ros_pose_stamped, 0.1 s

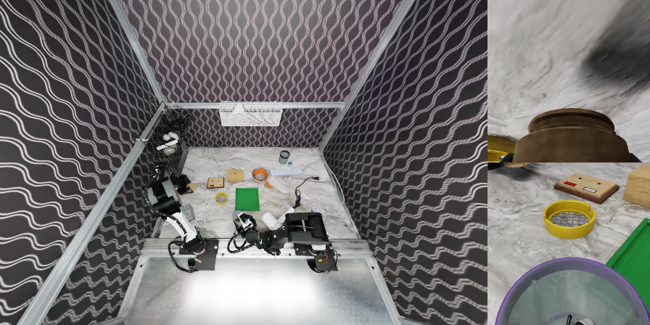R 136 92 50, 73 62 -30, 65 -76 0, 64. L 324 410 71, 19 -38 -90, 91 41 2, 65. Camera -126 58 887, 63 1 -78, 1 -100 -1
right_pose: {position: {x: 0.1360, y: 0.0920, z: 0.0499}, orientation: {x: -0.757, y: -0.277, z: -0.555, w: 0.205}}
right_gripper: {position: 0.0637}
left_pose: {position: {x: 0.3236, y: 0.4105, z: 0.0710}, orientation: {x: 0.534, y: 0.816, z: -0.111, w: 0.191}}
left_gripper: {position: 0.0650}

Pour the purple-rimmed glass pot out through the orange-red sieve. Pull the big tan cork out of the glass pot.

right_pose: {position: {x: 0.1359, y: 0.0918, z: 0.0499}, orientation: {x: -0.756, y: -0.277, z: -0.556, w: 0.205}}
right_gripper: {position: 0.0529}
left_pose: {position: {x: 0.3243, y: 0.4153, z: 0.0436}, orientation: {x: 0.529, y: 0.821, z: -0.117, w: 0.181}}
left_gripper: {position: 0.0550}
